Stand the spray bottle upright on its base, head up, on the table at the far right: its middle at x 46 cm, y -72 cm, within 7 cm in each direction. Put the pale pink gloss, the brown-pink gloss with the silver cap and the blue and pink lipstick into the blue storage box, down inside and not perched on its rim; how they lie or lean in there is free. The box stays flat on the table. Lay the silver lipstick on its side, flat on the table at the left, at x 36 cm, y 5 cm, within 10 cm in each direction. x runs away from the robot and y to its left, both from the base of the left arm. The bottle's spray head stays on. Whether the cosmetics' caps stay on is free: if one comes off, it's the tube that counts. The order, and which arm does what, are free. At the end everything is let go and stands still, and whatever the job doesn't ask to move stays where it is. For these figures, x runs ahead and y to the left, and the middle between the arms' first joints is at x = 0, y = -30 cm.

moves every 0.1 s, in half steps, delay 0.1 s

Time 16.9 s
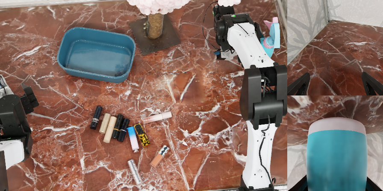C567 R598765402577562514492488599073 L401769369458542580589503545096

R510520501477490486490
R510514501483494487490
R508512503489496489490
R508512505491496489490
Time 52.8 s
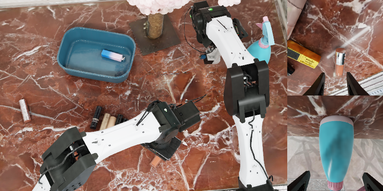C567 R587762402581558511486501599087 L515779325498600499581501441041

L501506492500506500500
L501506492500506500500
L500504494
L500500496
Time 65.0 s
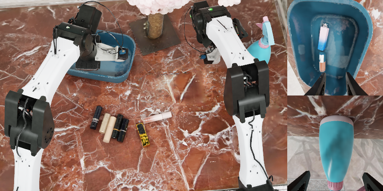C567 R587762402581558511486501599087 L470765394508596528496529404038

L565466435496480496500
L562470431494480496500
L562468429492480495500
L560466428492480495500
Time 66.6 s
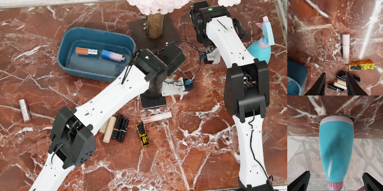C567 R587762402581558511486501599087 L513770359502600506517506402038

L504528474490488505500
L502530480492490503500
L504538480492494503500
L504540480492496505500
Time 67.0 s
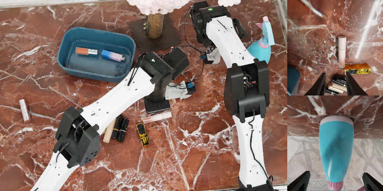C567 R587762402581558511486501599087 L512772357500600503521503402038

L509532485494496502500
L511526487496496502500
L509524487496496502500
L507524487496496502500
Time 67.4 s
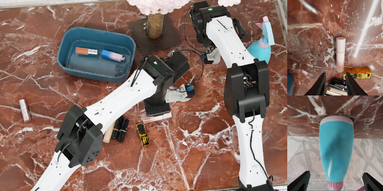C567 R587762402581558511486501599087 L513777357498600501522501402038

L507524485494496502500
L505520484496496502500
L505514486
L505510486
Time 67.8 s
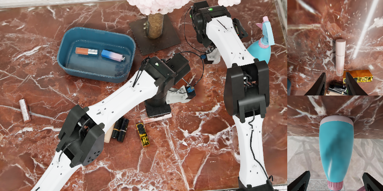C567 R587762402581558511486501599087 L513779356498600500523500403038

L505506488
L503506488
L503506488
L503506488
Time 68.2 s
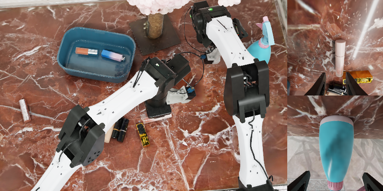C567 R587762402581558511486501599087 L513779356498600500524500403038

L503504492
L500502496
hold
hold
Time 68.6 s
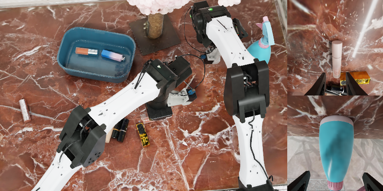C567 R587762402581558511486501599087 L514780355497600499524500403038

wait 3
L506510500
L512522499
L516528497
L512534495
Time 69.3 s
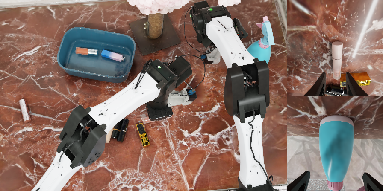C567 R587762402581558511486501599087 L514781355498600499524500403038

L508532495
L504528498
L504524500
L504524502
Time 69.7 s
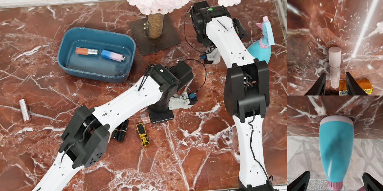C567 R587762402581558511486501599087 L515786354497600499524499403038

L504524500
L506516502
L504510502
L504506500
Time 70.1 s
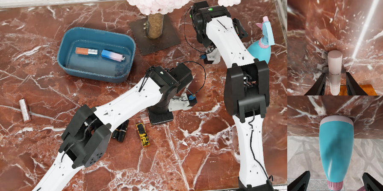C567 R587762402581558511486501599087 L515788354497600499524500403038

L502506500
L502504498
L502504498
L502504498
L502504498
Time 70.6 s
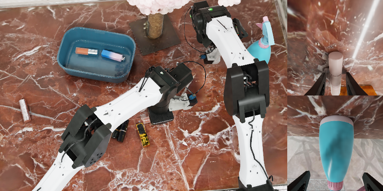C567 R587762402581558511486501599087 L515788354497600499524500403038

hold
hold
hold
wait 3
L500498502500502500462
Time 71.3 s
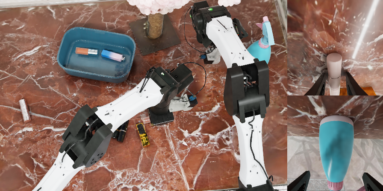C567 R587762402581558511486501599087 L515789354497600499524500403038

L500498502500502500462
L500498502500502498483
L502498502500502498482
L500498502500502498482
L500452500
L500408500
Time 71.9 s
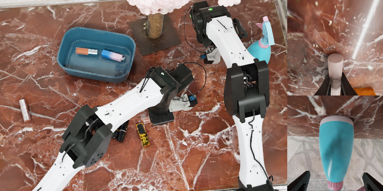C567 R587762402581558511486501599088 L516788354498600499524500403018

L496370504510508495490
L484358501517514493490
L443384512520518496490
L421384538529518492490
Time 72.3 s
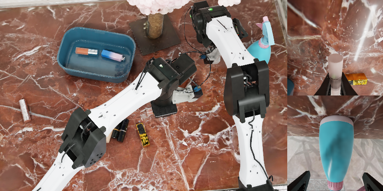C567 R587762402581558511486501599088 L517773355503600504519503402018

L411408557531518492490
L415434582531516492490
L423464584528516496490
L428480575524518500490
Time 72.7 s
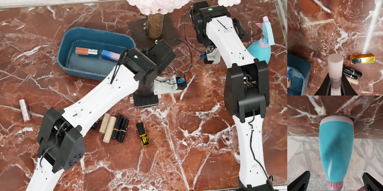C567 R587762402581558511486501599088 L503764364506599513514512402018

L430478569522518500490
L430466571524518498490
L428456573526518498490
L426456570528518498490
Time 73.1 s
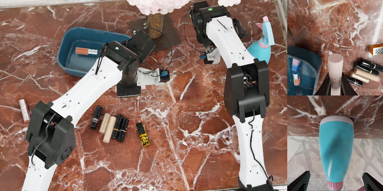C567 R587762402581558511486501599088 L492766373506598517507516402018

L426460568526518500490
L426462568526518500490
L426462570526518500490
L427464566524518502490
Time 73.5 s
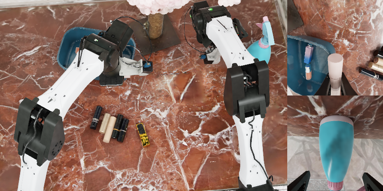C567 R587762402581558511486501599088 L481766383506597523500523403018

L431472567522518502490
L437480567518518501490
L443490566516518501490
L463518561512518501490
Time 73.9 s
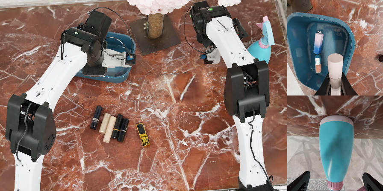C567 R587762402581558511486501599088 L470765391506596528495528404018

L481550557508518503490
L496566548504518502490
L501548538504514500490
L505532535506512498490
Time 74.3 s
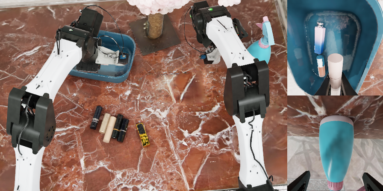C567 R587762402581558511486501599088 L467776397506596526486527405018

L503518534508508497490
L501516534508506497490
L500520530506504498490
L498520526506502498490
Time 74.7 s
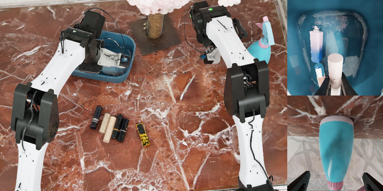C567 R587762402581558511486501599088 L468780400507596526482527405018

L498514524506502498490
L498508522506502496490
L498508520506502498490
L498510520
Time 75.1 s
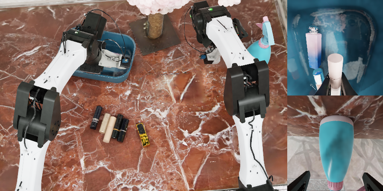C567 R587762402581558511486501599088 L468783401507596527481528406018

L496512520
L497508518
L497500516
L495494514
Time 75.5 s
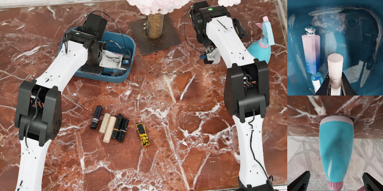C567 R587762402581558511486501599088 L468786402507596527481528406018

L495494514
L495494514
L495494512
L495494512
